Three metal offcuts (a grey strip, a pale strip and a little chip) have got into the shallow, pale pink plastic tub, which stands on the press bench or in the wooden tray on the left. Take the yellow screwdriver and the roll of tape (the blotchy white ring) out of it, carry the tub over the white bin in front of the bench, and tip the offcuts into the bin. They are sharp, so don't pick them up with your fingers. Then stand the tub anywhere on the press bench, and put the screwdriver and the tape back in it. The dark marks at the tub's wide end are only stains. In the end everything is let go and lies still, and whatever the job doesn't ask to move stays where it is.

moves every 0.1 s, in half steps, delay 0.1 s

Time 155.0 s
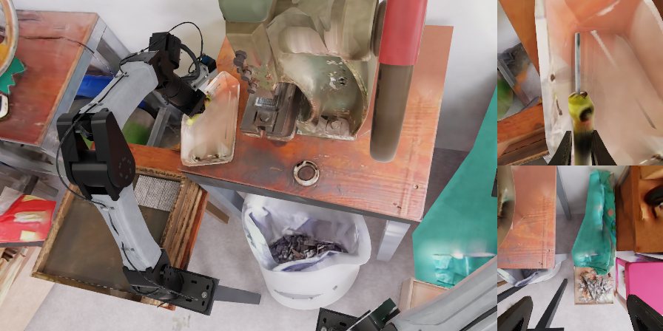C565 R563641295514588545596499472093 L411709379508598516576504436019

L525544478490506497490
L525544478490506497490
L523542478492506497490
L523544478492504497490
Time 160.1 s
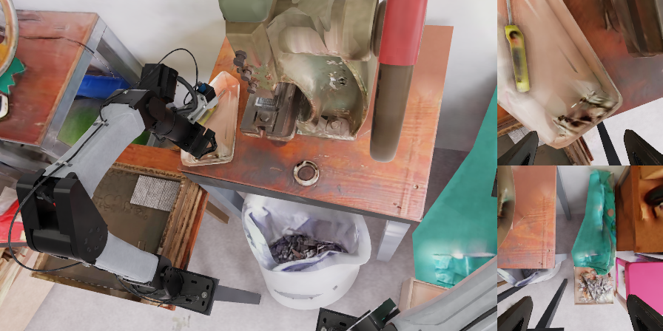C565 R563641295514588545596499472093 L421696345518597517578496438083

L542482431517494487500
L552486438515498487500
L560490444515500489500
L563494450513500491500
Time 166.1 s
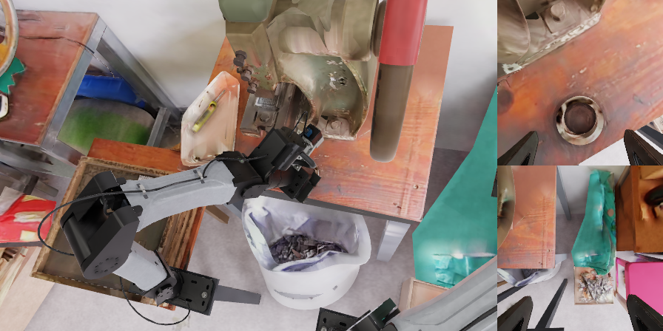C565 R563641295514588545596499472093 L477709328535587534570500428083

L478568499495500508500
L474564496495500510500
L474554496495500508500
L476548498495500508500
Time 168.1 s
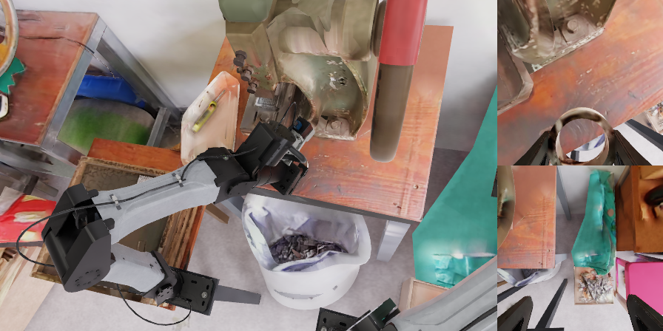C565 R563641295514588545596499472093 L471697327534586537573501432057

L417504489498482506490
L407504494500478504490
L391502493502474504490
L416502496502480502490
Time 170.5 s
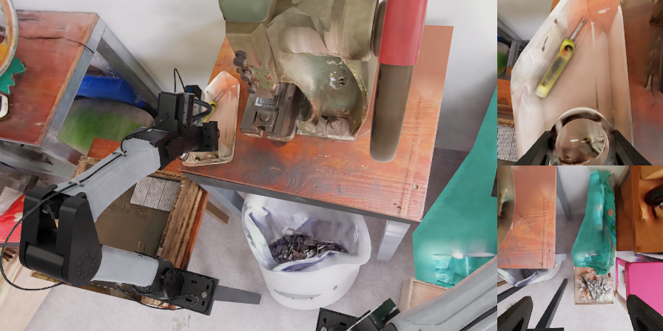C565 R563641295514588545596499472093 L420704357503586550599503489057

L492550503494498496490
L491552493494498498490
L489550487492498499490
L489550479490500499490
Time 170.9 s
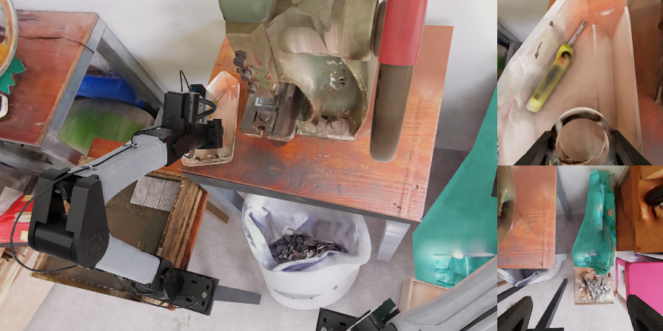C565 R563641295514588545596499472093 L420709360504585552599502489057

L489546479490500499490
L489542479490500499490
L489542479490500499490
L489542479492500499490
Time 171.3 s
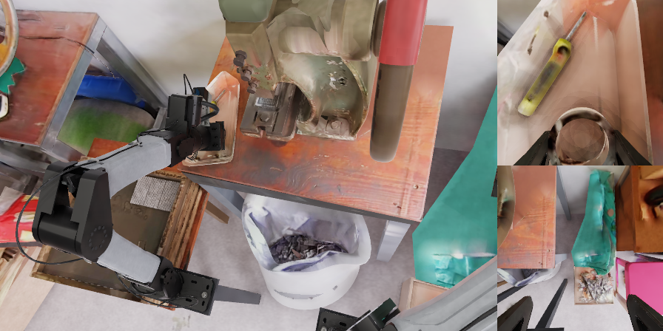C565 R563641295514588545596499472093 L420712360504586551599502489057

L488540477492500499490
L486534475490500499528
L486528477490500499528
L489524479492500499522
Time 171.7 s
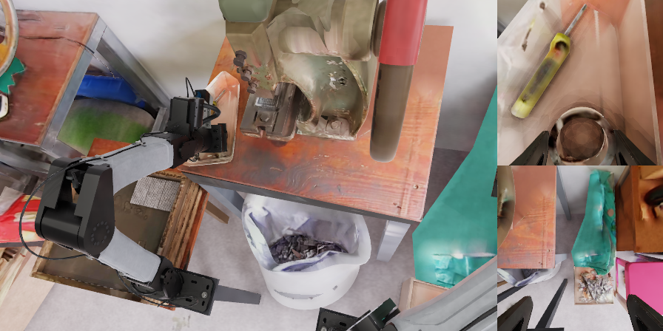C565 R563641295514588545596499472093 L420714360504586551599502489082

L489524479492500499500
L488524477492500499500
L488524477490500499500
L488524477490500499500
L489524479492500499500
L489524479492500501500
L488524477490500501500
L488524477490500499500
L489524479492500499500
L489524479492500499500
L488524477492500501500
L488524477490500501500
L488524477490500501500
L488524477492500501500
L489524479492500501500
L488524477490500499500
L488524477490500499500
L488524477492500501500
L489522479492500501500
L488524477490500501500
L488524477492500499500
L489522479492500499500
L488524477490500501500
L489522479492500501500
L489522479492500501500
L489522479490500501500
L489522479490500501500
L489522479492500499500
L493478490498500498500
L496436502504500496500
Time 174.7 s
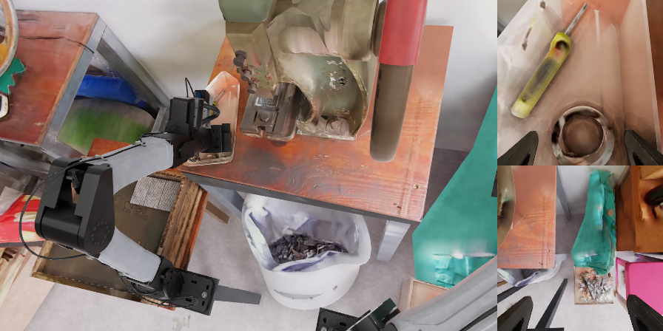C565 R563641295514588545596499472093 L420715359504586550599502489083

L496396502508500495500
L499360510516500493500
L487370485512500493500
L478392465506500496500
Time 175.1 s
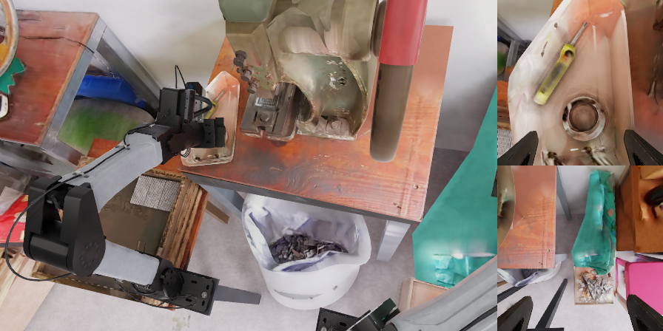C565 R563641295514588545596499472093 L419698358504586551599502489083

L476440447500500498500
L483472449
L486498447498502498500
L486518439490502501500
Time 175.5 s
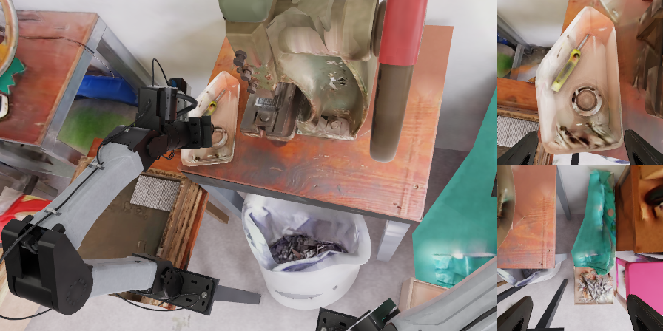C565 R563641295514588545596499472093 L417689351504584553599501490083

L489522453490502501500
L491522460492502501500
L493524462494502500500
L493526460492500501500
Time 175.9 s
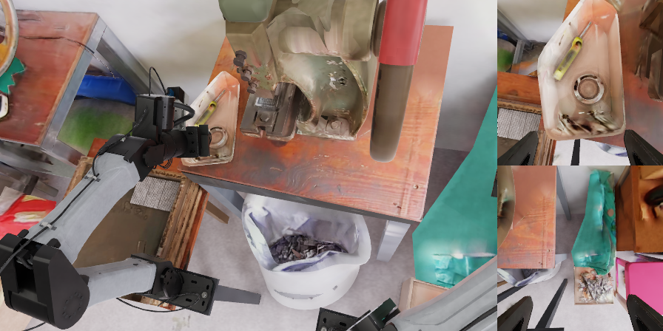C565 R563641295514588545596499472093 L416690347504586551599502490083

L493522462494500498500
L496522464494500498500
L497522462494502498500
L498522464494502498500
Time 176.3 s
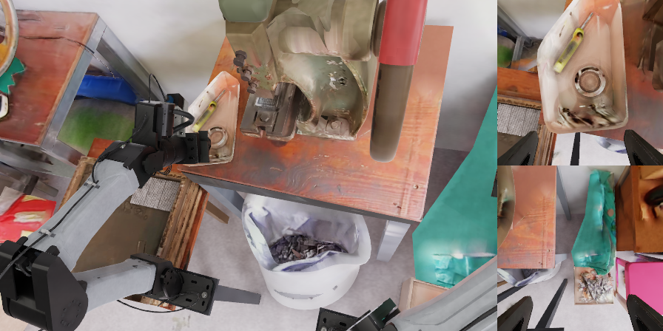C565 R563641295514588545596499472093 L415692344504586550600501490083

L498520468494502498500
L500518472
L500516476
L501516478
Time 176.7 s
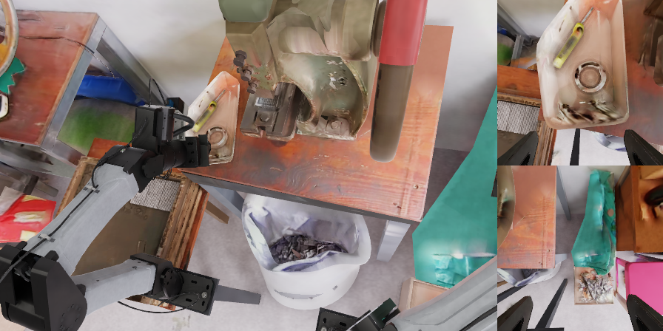C565 R563641295514588545596499472093 L415692343504586550600501490083

L499516478
L499516478
L499516478
L499516478
L499516478
L499512484
L501506490
L502504494
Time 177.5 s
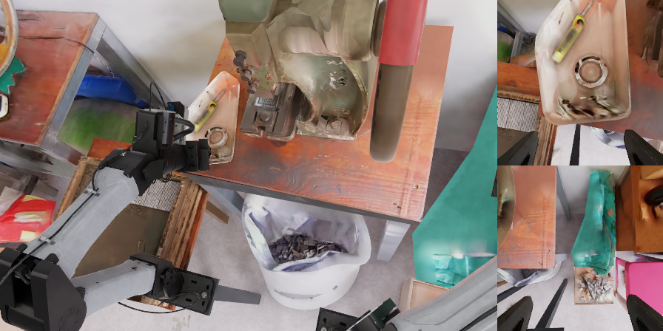C565 R563641295514588545596499472093 L414694341504587549600501490083

L502502494
L502502494
L502502496
L502504496
L502504496
L502504496
L502504496
L502504496
L502504496
L502502496
hold
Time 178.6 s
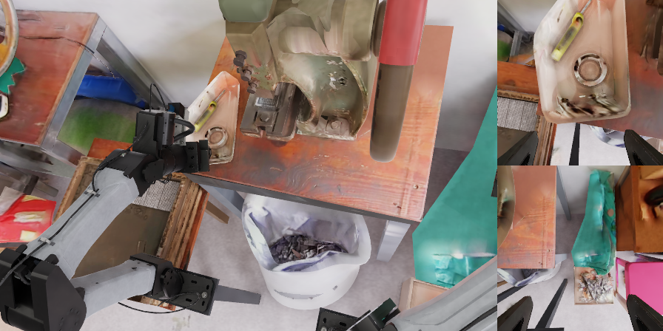C565 R563641295514588545596499472093 L414694340504587548600501490083

hold
hold
hold
hold
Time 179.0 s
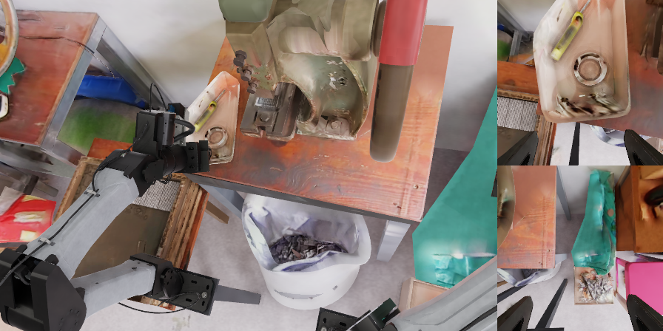C565 R563641295514588545596499472093 L415694340504587548599501490083

hold
hold
hold
hold
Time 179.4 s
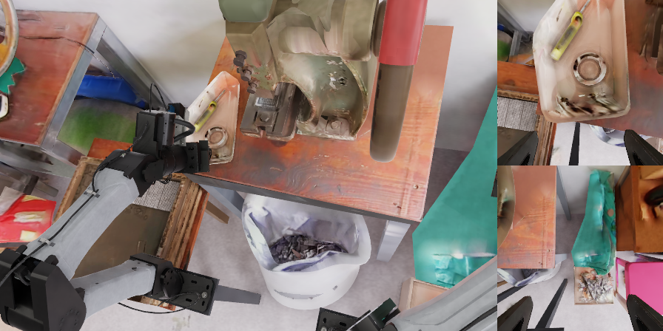C565 R563641295514588545596499472093 L415694340504587548599501490083

hold
hold
hold
hold
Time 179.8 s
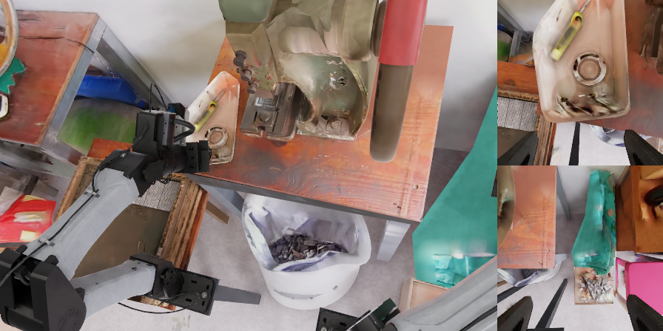C565 R563641295514588545596499472093 L415694340504587548599501490083

done
